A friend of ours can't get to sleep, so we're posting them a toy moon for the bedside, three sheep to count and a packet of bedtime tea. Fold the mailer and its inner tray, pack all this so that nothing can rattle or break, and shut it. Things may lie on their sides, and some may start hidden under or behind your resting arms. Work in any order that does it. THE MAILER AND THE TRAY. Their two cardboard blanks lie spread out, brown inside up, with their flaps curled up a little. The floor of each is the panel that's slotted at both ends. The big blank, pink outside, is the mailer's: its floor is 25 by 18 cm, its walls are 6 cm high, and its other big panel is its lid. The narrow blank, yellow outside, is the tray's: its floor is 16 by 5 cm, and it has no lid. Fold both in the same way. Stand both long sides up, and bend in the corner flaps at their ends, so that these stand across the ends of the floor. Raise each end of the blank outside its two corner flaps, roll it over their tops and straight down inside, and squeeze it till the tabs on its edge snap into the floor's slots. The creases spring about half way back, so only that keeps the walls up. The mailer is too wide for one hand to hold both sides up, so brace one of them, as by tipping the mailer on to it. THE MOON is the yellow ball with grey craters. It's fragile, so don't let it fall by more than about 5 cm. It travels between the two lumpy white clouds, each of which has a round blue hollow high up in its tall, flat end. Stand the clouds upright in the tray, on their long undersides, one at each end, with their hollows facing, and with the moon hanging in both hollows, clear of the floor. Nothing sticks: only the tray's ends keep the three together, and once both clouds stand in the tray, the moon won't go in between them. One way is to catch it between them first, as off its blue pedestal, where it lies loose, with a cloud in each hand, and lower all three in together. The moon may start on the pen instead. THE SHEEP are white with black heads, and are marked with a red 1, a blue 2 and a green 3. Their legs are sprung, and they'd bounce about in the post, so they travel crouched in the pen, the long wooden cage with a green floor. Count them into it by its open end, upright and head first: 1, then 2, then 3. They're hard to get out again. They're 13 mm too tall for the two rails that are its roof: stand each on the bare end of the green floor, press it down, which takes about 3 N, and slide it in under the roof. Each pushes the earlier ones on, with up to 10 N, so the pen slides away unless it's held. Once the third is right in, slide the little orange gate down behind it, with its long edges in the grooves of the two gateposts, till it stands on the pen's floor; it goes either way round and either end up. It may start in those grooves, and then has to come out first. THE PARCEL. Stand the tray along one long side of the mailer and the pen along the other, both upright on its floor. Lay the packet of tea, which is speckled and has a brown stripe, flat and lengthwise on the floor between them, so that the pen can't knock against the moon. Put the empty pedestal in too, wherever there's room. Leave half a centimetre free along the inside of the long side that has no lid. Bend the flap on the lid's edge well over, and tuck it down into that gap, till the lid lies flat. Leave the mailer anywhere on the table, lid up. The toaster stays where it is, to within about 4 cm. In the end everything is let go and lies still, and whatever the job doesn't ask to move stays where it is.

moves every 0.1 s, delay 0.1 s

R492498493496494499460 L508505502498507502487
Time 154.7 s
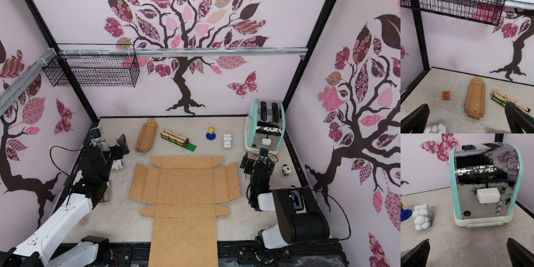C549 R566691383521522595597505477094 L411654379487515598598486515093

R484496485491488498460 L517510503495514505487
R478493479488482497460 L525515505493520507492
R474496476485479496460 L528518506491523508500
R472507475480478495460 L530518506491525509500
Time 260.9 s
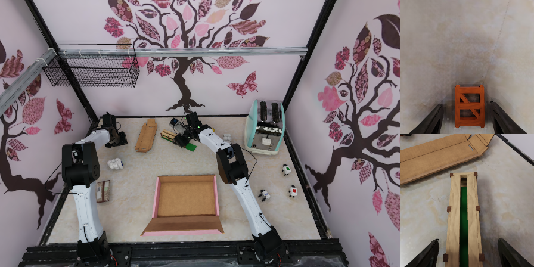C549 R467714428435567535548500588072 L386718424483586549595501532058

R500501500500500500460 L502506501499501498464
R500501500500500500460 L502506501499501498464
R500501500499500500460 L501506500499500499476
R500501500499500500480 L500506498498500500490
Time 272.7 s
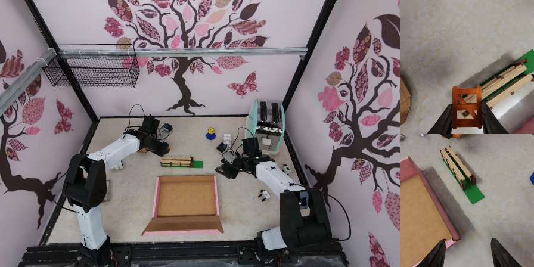C549 R522692369435566538554505584055 L461697395531586541581498442034

R536481505510517503500 L541492501503507500490
R527480507510513502500 L531494500502505500490
R527480507511513502500 L532495498502506500490
R530482505510514501500 L533494498502506500490
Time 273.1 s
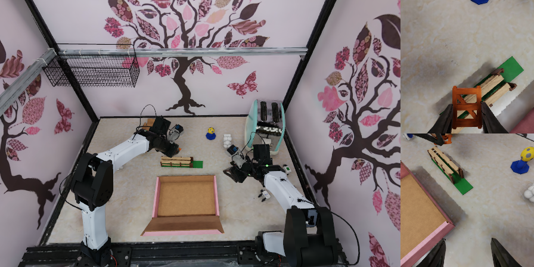C549 R533691366441565549567504574055 L473698394535585538576499434034

R538485501509516501500 L540493499502507500490
R529482505510512501500 L532494498501506500490
R529484504509512500500 L533496495501507501490
R531487500508513500500 L534498495500507501490
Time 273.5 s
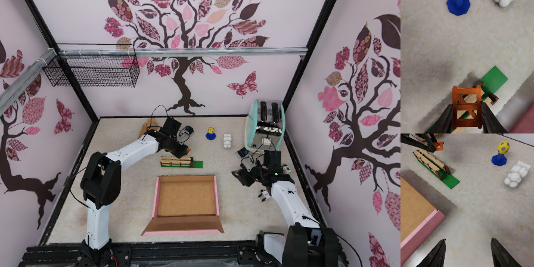C549 R543690363449563558577503564055 L485698393538585537570499429034

R538487497508516500500 L540499495500508501490
R529485501508512500500 L531498496500506501490
R529485501508512500500 L532501493500507501490
R532487499507513500500 L533501494500508501490
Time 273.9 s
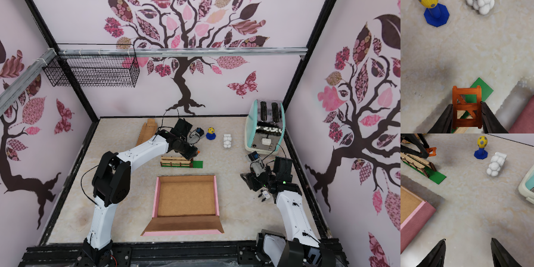C549 R551690360457563565584502554055 L495699392541585534565499424034

R539487495507515500500 L540502496500509501490
R528485499508510499500 L530501496500508501490
R526486498508509499500 L532503492500508501490
R529487496508509499500 L533504492499509501490
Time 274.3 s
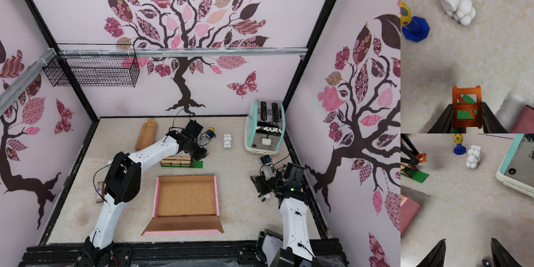C549 R563690355469563572593503538055 L507702391543585530558500419034

R537486493508512499500 L540504494500510500490
R528485498509508498500 L531504493500509501490
R527486497508507497500 L527506490499509502490
R531487494508509497500 L525506492499508502490
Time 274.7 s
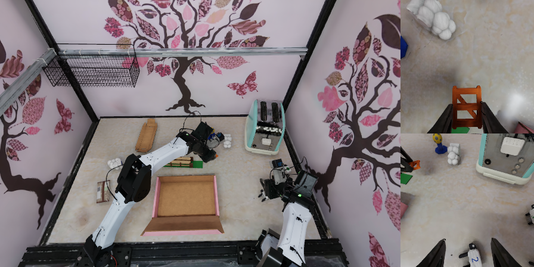C549 R573690351479562576597504524055 L519705391546585527551500414034

R539487491508512497500 L528505495500508501490
R541487489508513496500 L521512494499506501490
R540488488508512495500 L514517493498505502490
R540488488508511495500 L509519495498503502490
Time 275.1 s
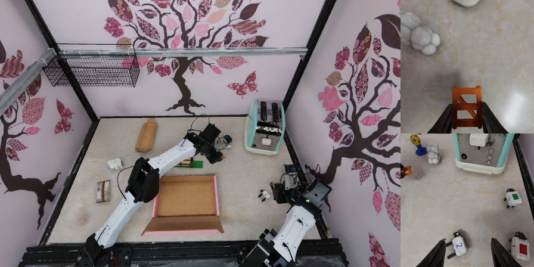C549 R584690346492561579600504507055 L525709390547585525547500412034

R541488488508511494500 L506516499
R541489488507511494500 L505513500
R541489488506511494500 L506509500
R530488494506506494500 L506505500
